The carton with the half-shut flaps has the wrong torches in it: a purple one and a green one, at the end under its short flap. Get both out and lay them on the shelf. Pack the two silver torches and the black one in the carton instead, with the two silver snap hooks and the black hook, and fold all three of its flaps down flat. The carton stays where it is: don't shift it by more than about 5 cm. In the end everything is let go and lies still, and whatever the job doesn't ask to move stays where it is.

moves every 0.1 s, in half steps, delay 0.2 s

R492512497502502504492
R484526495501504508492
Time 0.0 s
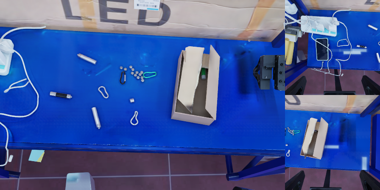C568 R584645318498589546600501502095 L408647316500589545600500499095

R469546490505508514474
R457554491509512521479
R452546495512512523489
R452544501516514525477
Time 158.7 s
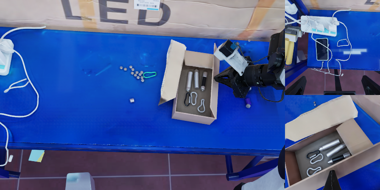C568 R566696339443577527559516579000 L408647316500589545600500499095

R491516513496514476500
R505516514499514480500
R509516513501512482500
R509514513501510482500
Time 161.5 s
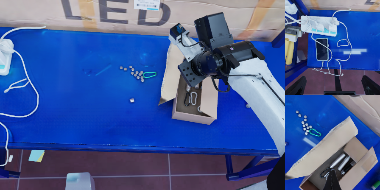C568 R545686343488592538583489554000 L408647316500589545600500499095

R457482543516540469500
R459478543518544467500
R469478544518540469500
R465480540518540469500
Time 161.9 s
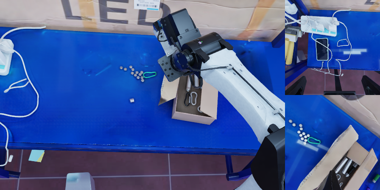C568 R535686347505591541588476541000 L408647316500589545600500499095

R468482534516542467500
R472488534518540467500
R482500525516536467500
R511524509514532469500
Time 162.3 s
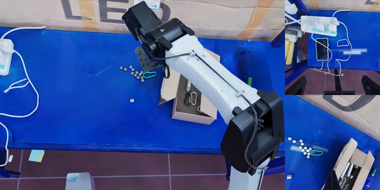C568 R524685353521587544590465526000 L408647316500589545600500499095

R528538508514528473500
R535552509516524475500
R533564510516522475500
R529560514516518477500
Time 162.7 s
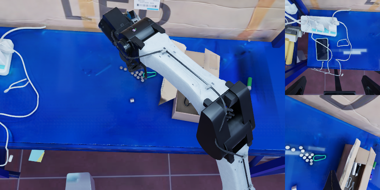C568 R524692352535584541589456515000 L408647316500589545600500499095

R525550518517516481500
R533514516517512485500
R543486517517508489500
R551466514517504489500
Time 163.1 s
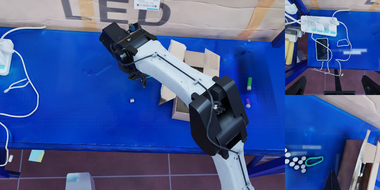C568 R528702350544581538586450508000 L408647316500589545600500499095

R559446512517502491500
R563426515518502497500
R563418515518502501500
R572430509514502505500
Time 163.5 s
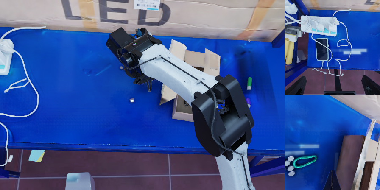C568 R534702349545581538586450506000 L408647316500589545600500499095

R572444501509504511500
R567468495507504519500
R561482492504504524500
R538488501507500519500
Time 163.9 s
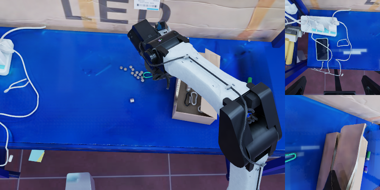C568 R546695347541583537589455501000 L408647316500589545600500499095

R528498504507500517500
R518504507507500517500
R516502507507500515500
R513502511507502513500
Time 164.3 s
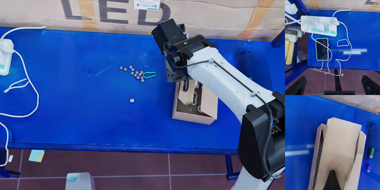C568 R552698344533588534594465500000 L408647316500589545600500499095

R507498515509500511500
R503500514509500509500
R505500514510500507500
R505494516510500503500
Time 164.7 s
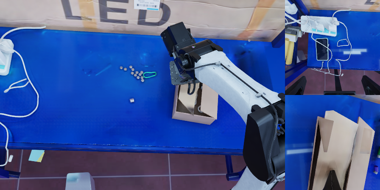C568 R553702343527591532596472498000 L408647316500589545600500499095

R505500516510500503500
R505504514508500503500
R507510515508500505500
R507512515506500504500
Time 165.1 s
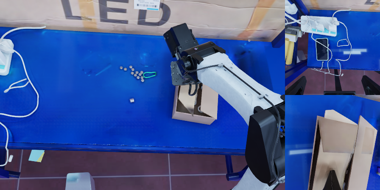C568 R553702343525591534597474497000 L408647316500589545600500499095

R507512515
R507512515
R507510515
R507510515
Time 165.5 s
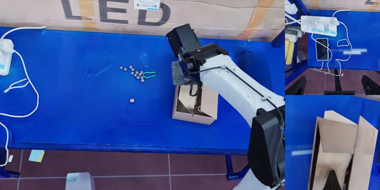C568 R553702343523591534597477497000 L408647316500589545600500499095

R507510515
R507510515
R507510515
R507510515
R507496515
R507480515
R513446509504500498514
R520412503504500498506
R535388488508498503521
R550376475513496509516
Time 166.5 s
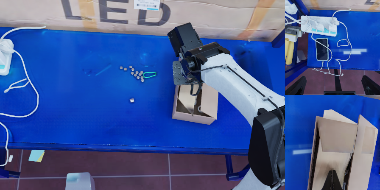C568 R554700342522592532598478497009 L408647316500589545600500499095

R567380457513494513534
R574394447511492515523
R573412439505490514534
R569422437503488516523
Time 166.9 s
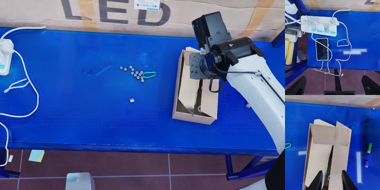C568 R562681338513591540599488494046 L408647316500589545600500499095

R558430444503486514528
R550434449503486512517
R531446462503486508515
R520452477506486504507
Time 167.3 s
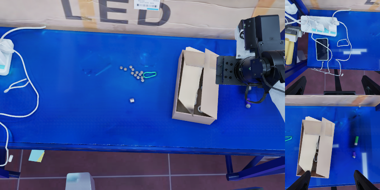C568 R574671328504591541600498494084 L408647316500589545600500499095

R509462491506488500500
R506470498508490499500
R504474504508494497500
R506474506508496495500
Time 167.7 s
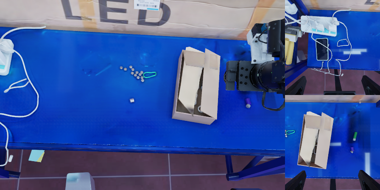C568 R576668325498592539600503498090 L408647316500589545600500499095

R507474509510498495500
R507474509510498495500
R507474509510498495500
R509474509510498495500
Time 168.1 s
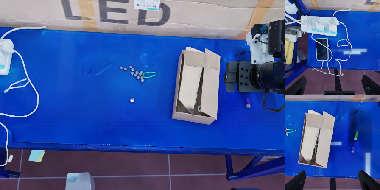C568 R575668324497592539600504499090 L408647316500589545600500499095

R509474511510498495500
R509474509510498495500
R509472509511498493500
R509474509511498493500
R509474509511498493500
R509474509511498493500
R509472511511498493500
R509474509511498493500
R509474509510500495500
R509478509508500495500
R509480509508500495500
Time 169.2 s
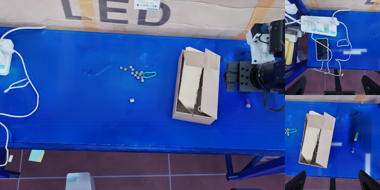C568 R575667325497592540600503500090 L408647316500589545600500499095

R509482509508500495500
R509482509508500495500
R509482509508500495500
R509482509506500494500
R509482509506500494500
R509482509506500494500
R508486507506502496500
R508488507504502496500
